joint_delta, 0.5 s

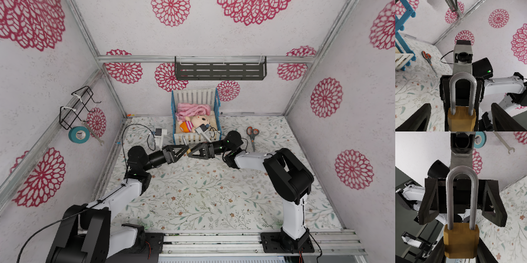R joints 34 119 67 67 -73 64, 293 89 232, -30 95 8, 61 25 -75, 35. L joints -8 76 30 49 56 -54, 311 115 253, 43 -90 2, -57 -26 78, 77. Camera -57 52 804, 64 1 -77, 0 -100 -1

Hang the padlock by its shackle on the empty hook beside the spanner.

R500500500500500500465 L483516525501471506501
